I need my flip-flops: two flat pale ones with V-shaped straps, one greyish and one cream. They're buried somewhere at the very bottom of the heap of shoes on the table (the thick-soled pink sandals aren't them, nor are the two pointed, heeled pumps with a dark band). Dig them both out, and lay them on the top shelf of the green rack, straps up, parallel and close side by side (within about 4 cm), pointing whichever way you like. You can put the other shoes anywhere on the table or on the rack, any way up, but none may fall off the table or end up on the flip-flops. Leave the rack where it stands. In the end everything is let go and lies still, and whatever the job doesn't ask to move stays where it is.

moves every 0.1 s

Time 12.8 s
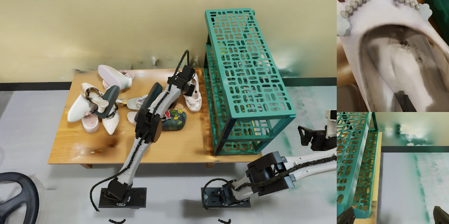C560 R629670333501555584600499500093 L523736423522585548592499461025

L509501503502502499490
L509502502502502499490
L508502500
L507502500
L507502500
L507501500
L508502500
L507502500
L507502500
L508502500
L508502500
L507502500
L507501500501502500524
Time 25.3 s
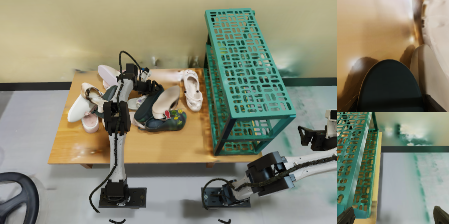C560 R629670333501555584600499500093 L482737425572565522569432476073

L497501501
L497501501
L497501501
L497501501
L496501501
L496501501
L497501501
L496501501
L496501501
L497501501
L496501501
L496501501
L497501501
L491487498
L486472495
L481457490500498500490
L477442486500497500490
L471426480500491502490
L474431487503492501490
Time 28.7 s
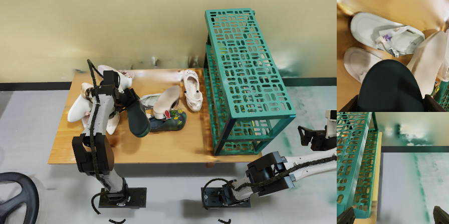C560 R629670333501555584600499500093 L454705384529587539581456539073

L469470489507479506490
L468475484505477507490
L472478486505481505490
L469475483506480506490
L465474482506479506490
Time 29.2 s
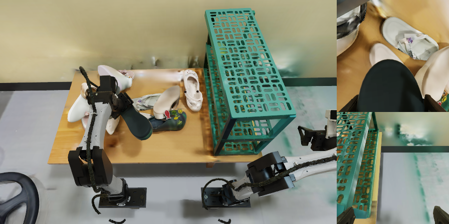C560 R629670333501555584600499500093 L446703376512590542574464557073

L469478484505482505490
L466478483505481506490
L463480482505480506490
L465482483505482506490
L461482483505482506490
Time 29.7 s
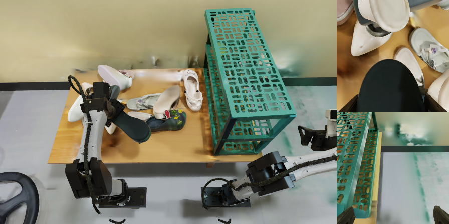C560 R629670333501555584600499500093 L435703367496592539563472572073

L458483485505482507490
L456485484505482507490
L453487485505483507490
L452488486505484507490
L450489488505485507490
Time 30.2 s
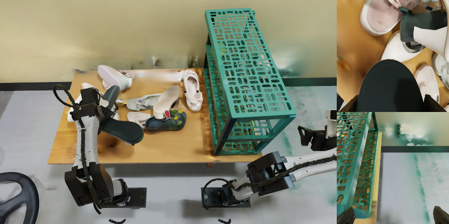C560 R629670333501555584600499500093 L420705358483593533548479585073

L463486494506490506490
L462486497507491507490
L459486498507492508490
L450489496507490508490
L459487499507492508490
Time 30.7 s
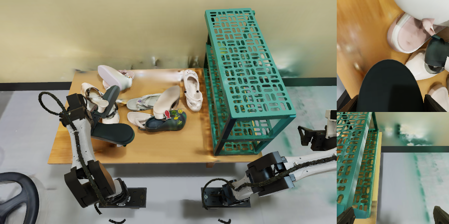C560 R629670333501555584600499500093 L406707353475593527536483592073

L460491501506493508490
L457495501505493508490
L449498498504491508490
L458494500505493508490
L459496502506494509490
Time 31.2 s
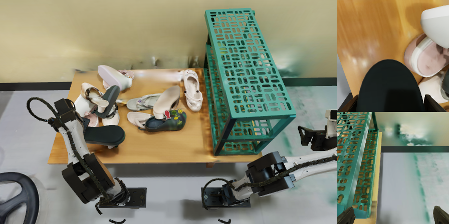C560 R629670333501555584600499500093 L394712349469592522526486595073

L458500503506495509490
L450506501505493509490
L458501503505495508490
L461503506506497508490
L461507508507498509490
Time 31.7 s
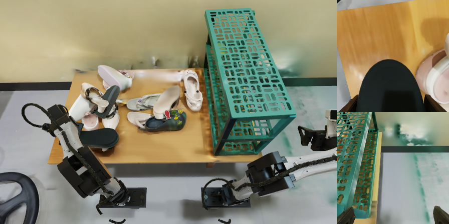C560 R629670333501555584600499500093 L384720347466592518520488597073

L458515507506497508490
L460519507506497508490
L463514510507498509490
L467508511508499509490
L470500512508500509490
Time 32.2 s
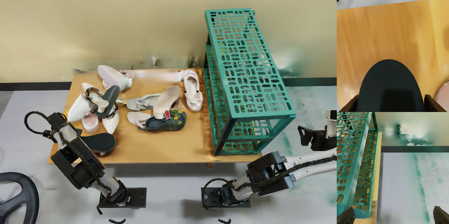C560 R629670333501555584600499500093 L377734345465592516517490598073

L473498512508500509490
L477496511508500508490
L480496510507500507490
L480495509507499507490
L480494509507499506490
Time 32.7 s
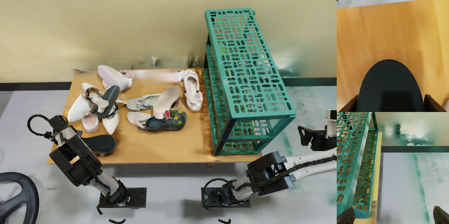C560 R629670333501555584600499500093 L376738346463591517518489598073

L481494508506499506490
L481494508506499506490
L482494508506500506490
L482491508506499506490
L482491508506499506490
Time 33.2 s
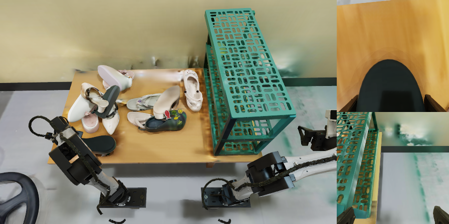C560 R629670333501555584600499500093 L375740346463591518518488598073

L482491507506499506490
L482491507506499506490
L482490507505499506490
L482490507505499506490
L482490507505499506490
L482490507505499506490
L482490507505499506490
L482490507505499506490
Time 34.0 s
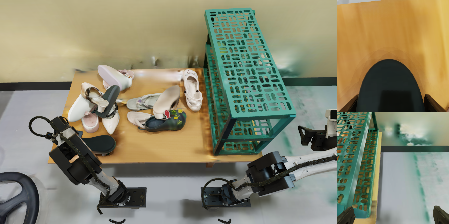C560 R629670333501555584600499500093 L375741346463591519518487598073

L483490507505499506490
L485490506504499506490
L489491505503500505490
L492492504502500503490
L494493503
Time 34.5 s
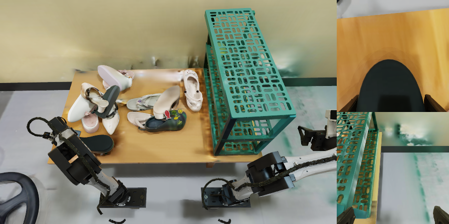C560 R629670333501555584600499500093 L372740348460589521518485597073

L495494502
L495494502
L495494502
L495494502
L495494502
L495494502
L496494502
L497495502
L499496502
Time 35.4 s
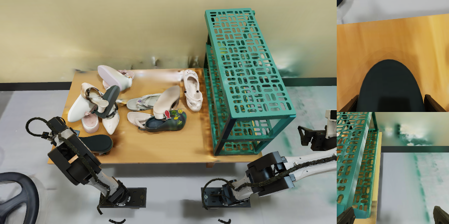C560 R629670333501555584600499500093 L371739348459588522518485597073

L500497502
L501497502
L501497502
L501498501
L501498501
L501498502
L501498502
L501498502
L501497502
L501497502
L502498501
L502499501
L502499500
L502499503495498500490
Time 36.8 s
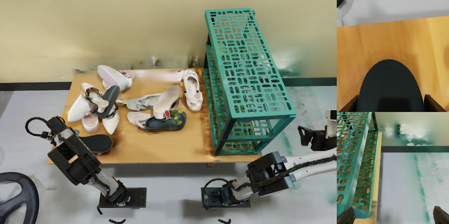C560 R629670333501555584600499500093 L370738348458588522518485597073

L502500505490495499490
L503500506489495499490
L507502502491496498522
L510503494494497497522
L510504492495497497519
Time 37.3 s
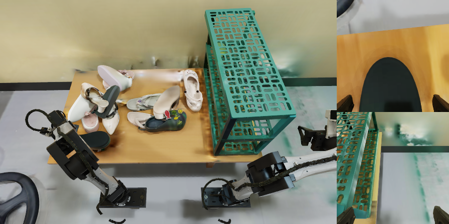C560 R629670333501555584600499500093 L368737351456589514514492599092

L509505493496498497500
L509504494497499498500
L508504495497499498500
L508504496497499498500
L508504496497499498500
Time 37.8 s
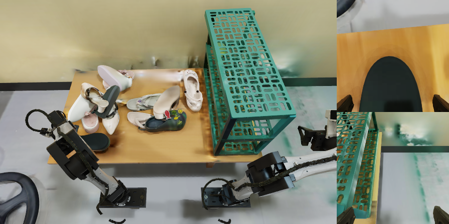C560 R629670333501555584600499500093 L368738350456589513513492599093

L509504496497500498500
L509504496497500498500
L509504496497500498500
L509504496497500498500
L509504496497500498500
L509504496497500498500
L508504496497500498500
L506503496498500498500
L504503496
L503502497
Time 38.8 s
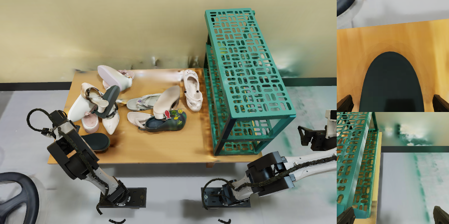C560 R629670333501555584600499500093 L370738350457590511513494599093

L503502497
L503502497
L503502498
L503502497
L503502497
L503502497
L503502497
L503502497
L503502498
L502501498
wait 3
L503490499
L505480498
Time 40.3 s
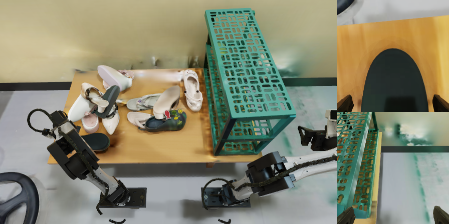C560 R629670333501555584600499500093 L371739349458590510513496599093

L509461497
L510443499
L516432504502507502500
L523430505501514503500
L535439507498527502500
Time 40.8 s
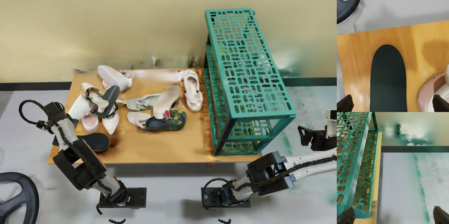C560 R629670333501555584600499500093 L376717350456588515520493598093

L543446511496537502500
L547450516496544502500
L548451519497547502500
L548455522497549502500
L547460524497550503500
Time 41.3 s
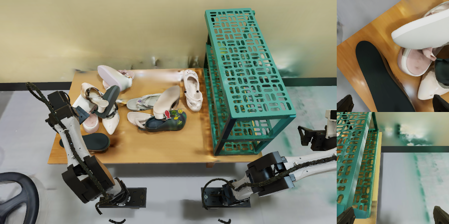C560 R629670333501555584600499500093 L393698356465588533566498575093

L548469526497550503500
L548475527497550503500
L547480529497550503500
L546485532497551503500
L545494535496551503500
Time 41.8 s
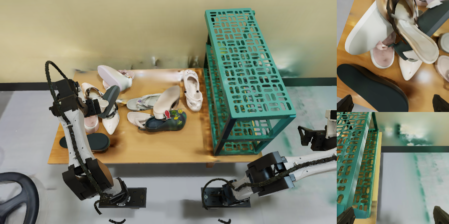C560 R629670333501555584600499500093 L410690366484588544597505525093

L545499535496551502500
L544501536496550502500
L544500536497550502500
L545501536498550502500
L546503534497551502500
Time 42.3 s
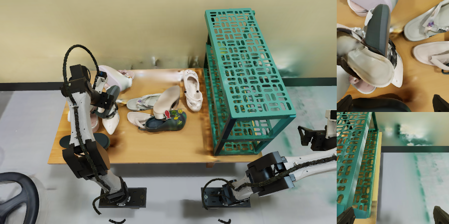C560 R629670333501555584600499500093 L425691380506592540594509466093

L545506533497551502500
L544510532497551501500
L541518531497551500500
L539525530496550499500
L533540530496548498500
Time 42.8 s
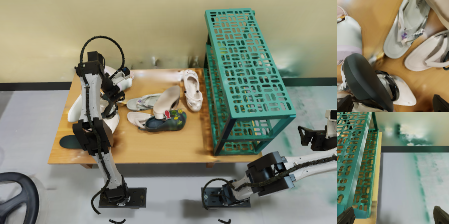C560 R629670333501555584600499500093 L439698396521594527558510419093

L528551529497546497500
L520553522497539496500
L515548519499533495500
L513534514500526494500
L512523511501520494500
